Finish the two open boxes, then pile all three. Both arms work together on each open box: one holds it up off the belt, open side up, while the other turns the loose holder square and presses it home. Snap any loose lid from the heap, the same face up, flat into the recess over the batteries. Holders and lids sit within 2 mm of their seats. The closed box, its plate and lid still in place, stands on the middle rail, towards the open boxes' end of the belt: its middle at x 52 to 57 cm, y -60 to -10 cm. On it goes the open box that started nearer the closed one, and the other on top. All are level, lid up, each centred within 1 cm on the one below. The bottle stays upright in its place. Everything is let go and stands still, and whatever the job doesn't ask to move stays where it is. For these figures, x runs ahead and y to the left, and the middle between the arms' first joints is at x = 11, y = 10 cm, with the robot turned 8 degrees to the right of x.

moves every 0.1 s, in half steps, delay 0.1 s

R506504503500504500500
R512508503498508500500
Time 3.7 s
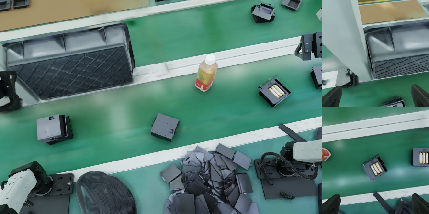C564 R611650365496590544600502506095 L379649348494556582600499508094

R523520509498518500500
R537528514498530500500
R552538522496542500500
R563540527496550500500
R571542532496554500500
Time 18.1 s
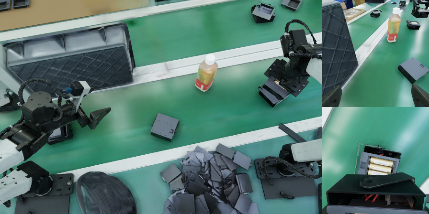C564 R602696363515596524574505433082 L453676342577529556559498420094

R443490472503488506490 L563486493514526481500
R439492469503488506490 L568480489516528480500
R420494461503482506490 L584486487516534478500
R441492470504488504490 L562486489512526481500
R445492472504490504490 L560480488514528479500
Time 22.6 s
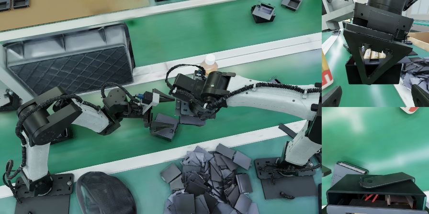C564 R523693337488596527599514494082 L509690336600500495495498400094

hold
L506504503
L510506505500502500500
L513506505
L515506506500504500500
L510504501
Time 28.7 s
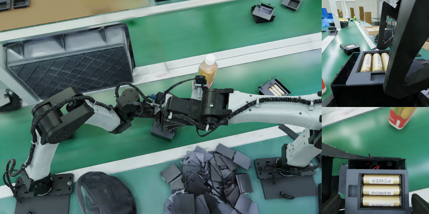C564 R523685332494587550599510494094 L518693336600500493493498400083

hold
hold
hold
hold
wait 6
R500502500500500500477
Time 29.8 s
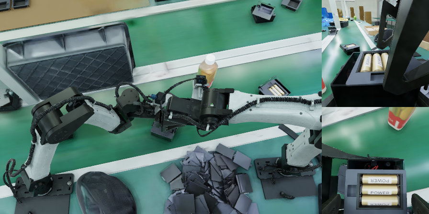C564 R523684332495587550599509494094 L518692336600501493493498400083

R500502500500500500477
R500502500500500500487
R500502500500500500489
R500502500500500500489
R500502500500500500489
R500490500
R500478500
R500464500
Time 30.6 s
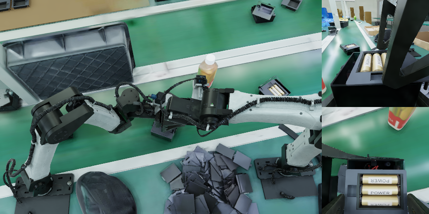C564 R523684332495586550599510494082 L518692336600500493493498400083

R500454500
R504462498500492498490 L500504500
R508474499501482494490 L500504500
R512488497503466492490 L500504500
R510488497504456496490 L500504500
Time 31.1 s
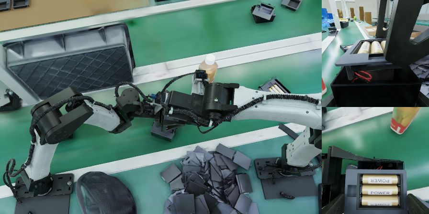C564 R522678332492586550599510498082 L518692336600500493493498400083

R510490497504448498490 L500504500
R498492500504444502490 L500504500
R488496503504442504490 L500504500
R485500504506440505490 L500504500
R484498502505440507490
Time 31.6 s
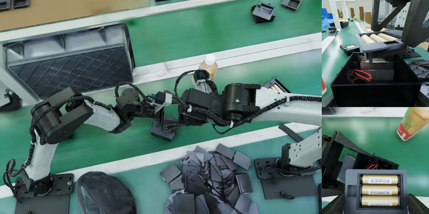C564 R527677331480586548595505531082 L518692336600500493493498400083

R480494500505438509490
R478490500505438511490 L500504500
R476490499505438511490
R476490497505438511490
R474490497505436513490
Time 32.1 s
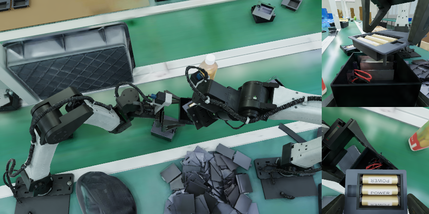C564 R528677332466585540580503560082 L518692336600500493493498400083

R477488493503436512490
R477488491499436512490
R477486489495434510490
R477486486493434509490
R480484484491434509490
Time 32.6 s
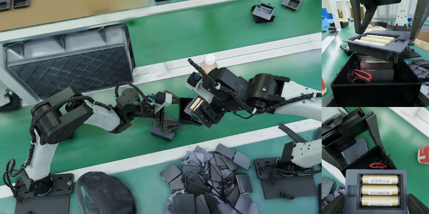C564 R529677332457586527559504580082 L518692336600500493493498400083

R480482480489432507490
R482482480487432507490
R482488480485432504490
R486494478484434502490
R488494477484436502490
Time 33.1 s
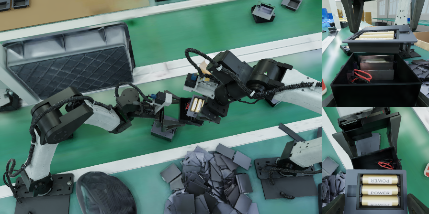C564 R530676332454589505526508596082 L518692336600500493493498400083

R484496480487452507490
R481500486489466509490
R479500490491478509490
R476500497491486509490
R474500501491490511490
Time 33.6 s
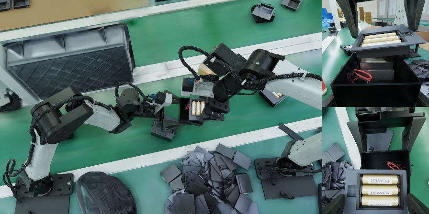C564 R529677331456590494509511599082 L518692336600500493493498400083

R476498501491492511490
R478494500493494511490
R478492500493494511490
R478490500493494513490
R478490498493494513490
R478490498493494513490
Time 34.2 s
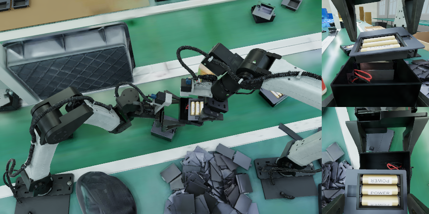C564 R529678331456590493508512599082 L518692336600500493493498400083

R480492500495496512490
R482492500497496510490
R486492500499498508490
R490494501
R496498502
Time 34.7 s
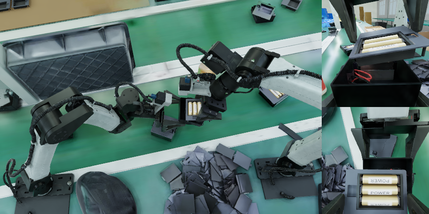C564 R527677331453587489505515599082 L518692336600500493493498400083

hold
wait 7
R500504504
R495506508
R493510511
R488512515
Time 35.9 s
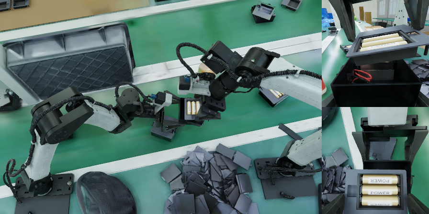C564 R526677332451587489505515599082 L518692336600500493493498400083

R491510513
R493504509
R495498508
R495498506
R491500507
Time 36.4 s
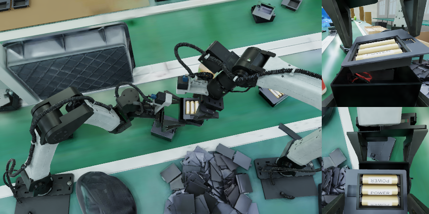C564 R525678333452587489506515599082 L518692336600500493493498400083

R489502511
R484506514
R482508516
R482510518
R482508518
R487508513507498507490
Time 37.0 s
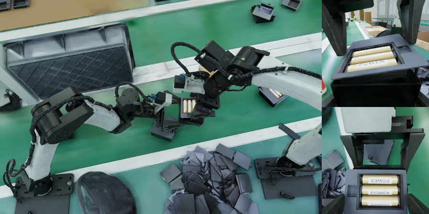C564 R523681335452587489506516599082 L518692336600500493493498400083

R491508507513498511490
R496510502518500516490
R498508498524500521490 L500496498
R500504500528500523490 L500490498
R500504498528500521490 L500490498
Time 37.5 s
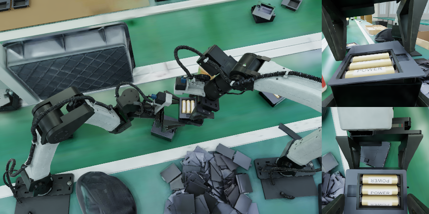C564 R523684335447584494506511599082 L518693337600501494494497400083

R500506500522502516490 L500490498
R500510500517502510490 L500490498
R500510500512502505490 L500492498
R500514498508502503490 L500492498
R502518496508502501490 L500492498
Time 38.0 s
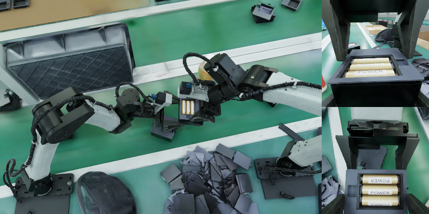C564 R523685335439579501505502600082 L518693336600501494494497400083

R502514496508502501490 L500492498
R502510496506502501490 L500490498
R502510496 L500490498
R502510496 L500490498
R502510496 L500490498
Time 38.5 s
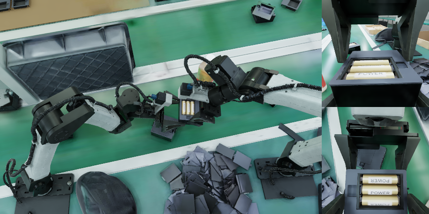C564 R523686335438579502505501600082 L518693337600501494494497400083

R502510496 L500492498
R502510496 L500490498
R502508498 L500490498
R502508498 L500490500
R502508500 L500488500
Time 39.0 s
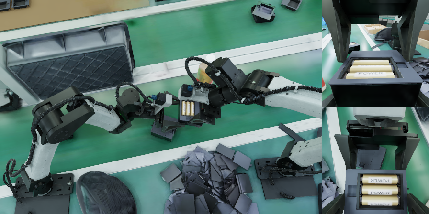C564 R523686335438578504506499600082 L518694336600502493493498400083

R504508500 L500488500
R504506500 L500488500
R504506500500500496514 L500488500
R504506500500500496508 L500488500
R504506500500500496505 L500488500
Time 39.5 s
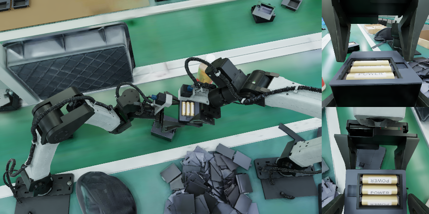C564 R522686335438578505506498600092 L518693336600501493493498400083

R504506500 L500496504
R504504500 L500512504
R502504500 L499520506497498506490
R502502500 L500520504497498506490
R502498500 L500520504497500506490
R502492500 L500520504497500506490
R502480498 L500520504497500506490
R502466498 L500518502497500506490
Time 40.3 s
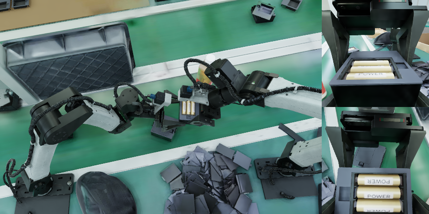C564 R523687335439579505506498600090 L518690335600498492492499400083

R508448497496502500500 L500516502
R515438496494504499500 L500514500
R534444484487508495500 L500510500
R551448473483514492500 L500508500
R568460463475520491500 L500508500
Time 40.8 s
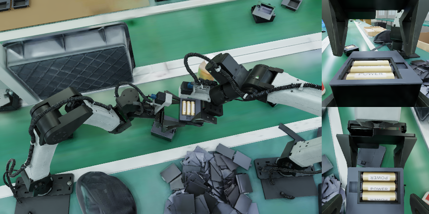C564 R525681334442581503507501600090 L518691335600500492492498400083

R579470454471524493500 L502506500
R582492450466528494500 L502506500
R583516442462528494500 L500506500
R566526447464522494500 L500506500
R558534450464522498500 L500506500
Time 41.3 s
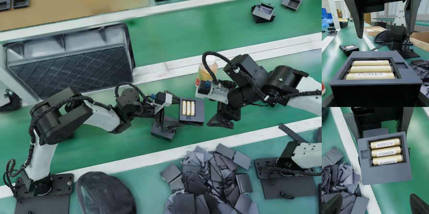C564 R539680327446584501522514597090 L518691335600500492492498400083

R552538451466522502500 L500504500
R552542449468522503500
R546542451469522507473
R539546454471522511473
R537552458470524513486
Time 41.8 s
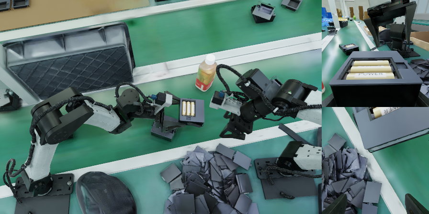C564 R551692319449585493536528589063 L518692335600501492492498400083

R517528470480518514500
R509524475482516516500
R504524478484514516500
R511534477484516516500
R508528479484514514500
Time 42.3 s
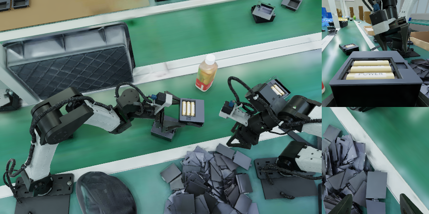C564 R557703314446584490544538581063 L518692335600501492492498400083

R502518482488512515500
R495510487490508515500
R493508487491506513500
R493504491493506513500
R493502491493506511500
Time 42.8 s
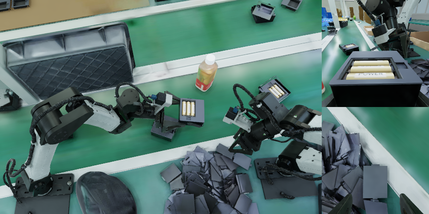C564 R559709311443582490547543577063 L518692335600501492492498400083

R495502491493506511500
R493502491493504511500
R493504491495504510500
R491498493495502510500
R490492495497502510500
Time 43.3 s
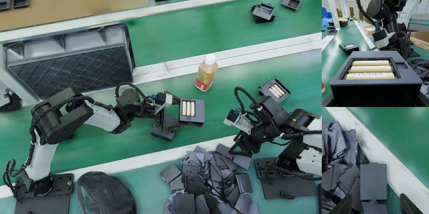C564 R560711310442581490548544575063 L518692335600501492492498400083

R490490497497502510500
R490490495495502508500
R493490493495502508500
R493490493495500508500
R492492495495500506500
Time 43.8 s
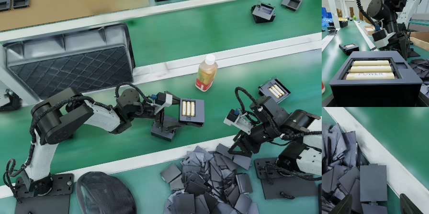C564 R559711310440580490548545575063 L518692335600501492492498400083

R494494495
R496498496
hold
hold
hold
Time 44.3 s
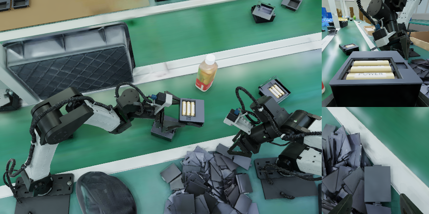C564 R558710310439578489548548574063 L518692335600501492492498400083

R498506500
R496510498502500500500
R496512498
R496514496
R496516500
R496514502
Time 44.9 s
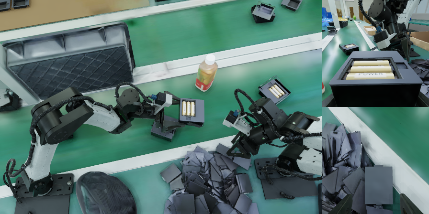C564 R558712308438578488546549574063 L518692335600501492492498400083

R498516504506502499500
R495516506506502499500
R497514506506502499500
R499510508506502497500
R501506510508502497500
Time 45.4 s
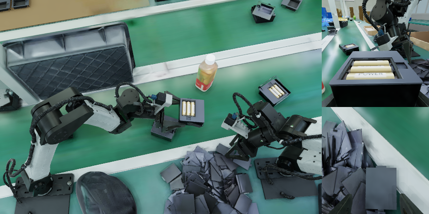C564 R556714307437577487545549574063 L518692335600501492492498400083

R503506510506502497500
R505508511507504495500
R503512508507504495500
R501516506504502496500
R500516502
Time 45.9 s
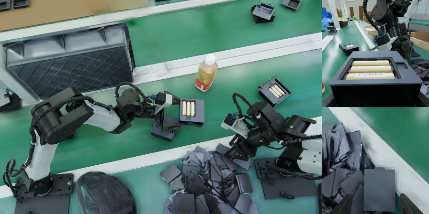C564 R556715308438577489546547575063 L518692335600501492492498400083

R498514502
R498512500504502498492
R498512500502502498492
R498508502
R499504506
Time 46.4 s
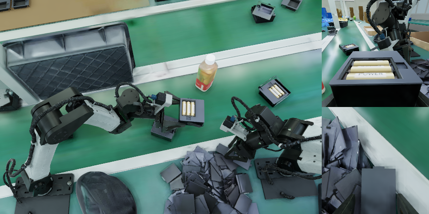C564 R556717307438578489546547575055 L518692335600501492492498400083

R500502504
R502502504
R502502502
hold
hold
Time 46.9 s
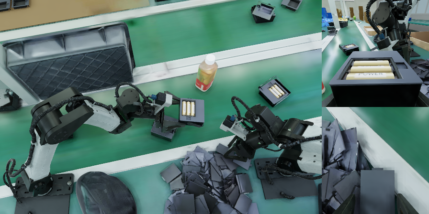C564 R556717308438578490546547575055 L518692335600501492492498400083

R502504500
R502506500
R502506500
R502504500
R504504500
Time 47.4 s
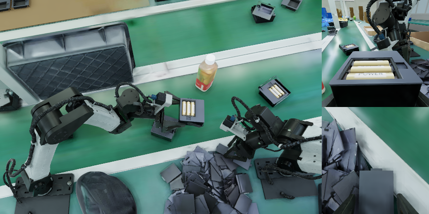C564 R556717308438578491546546575055 L518692335600501492492498400083

R504504498
R504506498
R504506496
R504504496
R504504496
R504504496
R504504496
R504504496
R504504496
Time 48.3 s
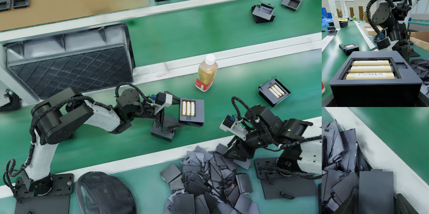C564 R556717308437577491546546576055 L518692335600501492492498400083

R504504496
R504504496
R504506496498500498493
R502506496498500498493
R502504496
R502502496
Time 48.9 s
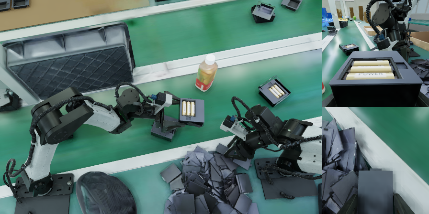C564 R556718308437577491546546576048 L518692335600501492492498400083

R502502498500500498489
R502502496498500498489
R500500498500500500493
R500500498500500498493
R500500500500500498493
R498496502502500502490
R496490504504500504490
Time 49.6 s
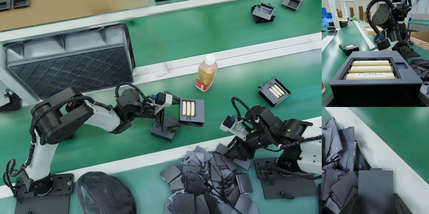C564 R556718308438578491546546576045 L518692335600501492492498400083

R491478507509500511504
R487466511514500516500
R489462511513502513490
R489460513511504511490
R490446517508512503504
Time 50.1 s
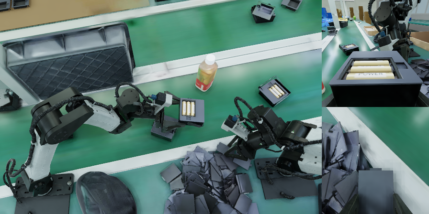C564 R556716308435576494545545578045 L518692335600501492492498400083

R487426523508518501500
R484396535510530497490
R485382543513542495490
R487380545511552491504
R493388548509558487500
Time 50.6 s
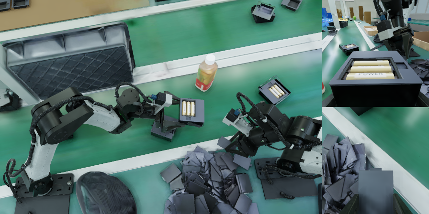C564 R555704310439579503555540574045 L518692335600501492492498400083

R491396549507564487490
R488406551508566485490
R483414550508568485490
R476414552509568487490
R466418555509568489490
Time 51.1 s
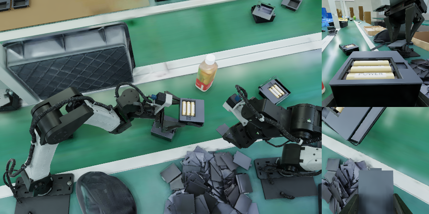C564 R550686315457587522581527552045 L518692335600501492492498400083

R460422554509568491490
R452432553509568493490
R444436552509566493490
R438448552507564493490
R438458552507558493490
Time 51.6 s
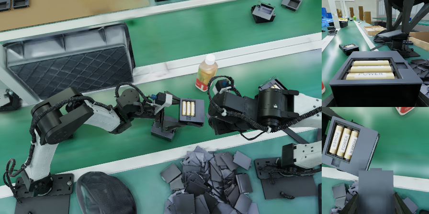C564 R537678323479591535597515520045 L518692335600501492492498400083

R458466540508544497504
R468476535508534499490
R474480531508528499493
R469482531508524501494
R473484529508520501493
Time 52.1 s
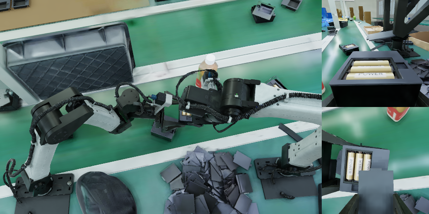C564 R528677328490592538599510502045 L518692335600501492492498400083

R481488526508516503490
R485486527508512503490
R485486527508510503504
R483486528508508505500
R485486527510508505490
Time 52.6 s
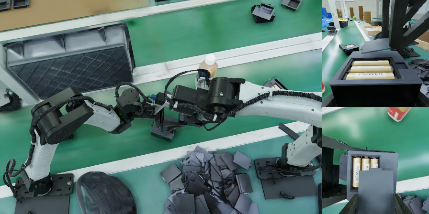C564 R525679329493592538600508498045 L518692335600501492492498400083

R485488527510508505490
R481488526509506507490
R481486526509506507504
R483482524509506509500
R484480522509506509490
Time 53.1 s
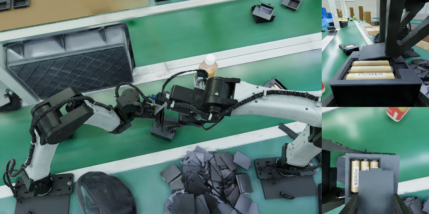C564 R525681330495593538600506497045 L518692335600501492492498400083

R484478522509506509490
R484478522509506509490
R482478522509506509490
R486482521509506509490
R491488513508504505490
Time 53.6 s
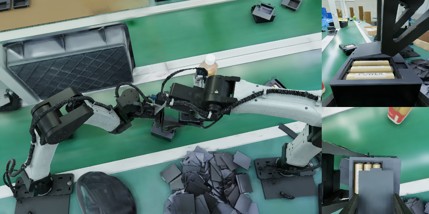C564 R524679332494592540600509495045 L518692335600501492492498400083

R495494508
R498496504
hold
hold
hold
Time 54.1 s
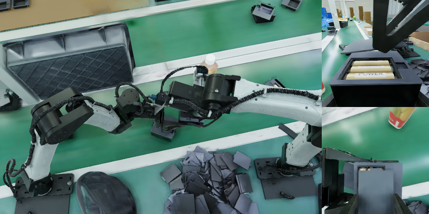C564 R523678333493590542599510494045 L518692335600501492492498400083

R494508499
R490514501
R488520503
R485522504
R492516503
R498512502
R502508500
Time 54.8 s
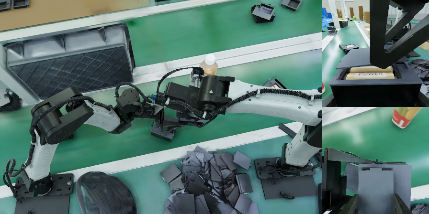C564 R521680334493590542599511494045 L518692335600501492492498400083

R504508500
R504514500498500500504
R504522498498500500490
R504526498498500500493
R504526496498500502493
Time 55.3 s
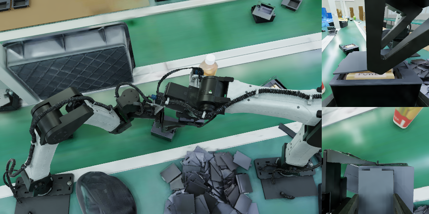C564 R521683335493590542599510494045 L518692335600501492492498400083

R498522496498500504493
R498522496497500506490
R498516496497500506490 L500496500
R498518496497500506490 L500492500
R499520494495500506490 L500488500505500494490
